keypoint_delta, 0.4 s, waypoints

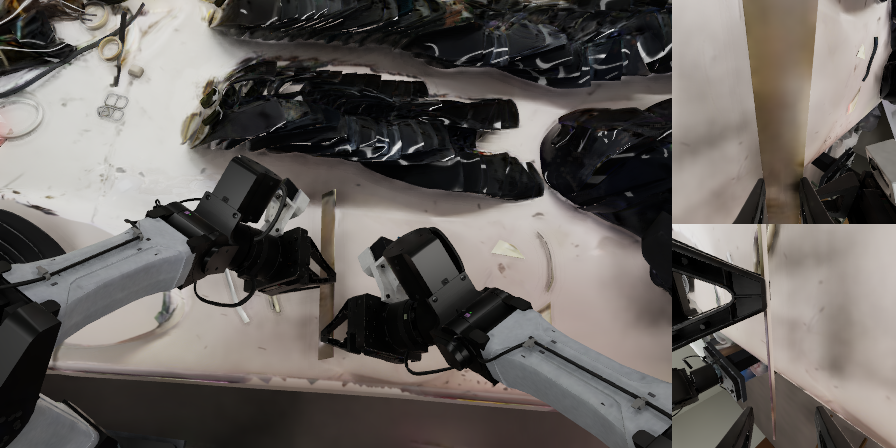R 9 790 176, -69 72 1, 72 69 -4, 46. L -19 793 258, 69 73 -4, 73 -69 0, 26. Camera 858, 0 92 39, 100 0 0

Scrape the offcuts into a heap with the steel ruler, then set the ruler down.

R490503503503502503496496502 L500497500494506500509492500
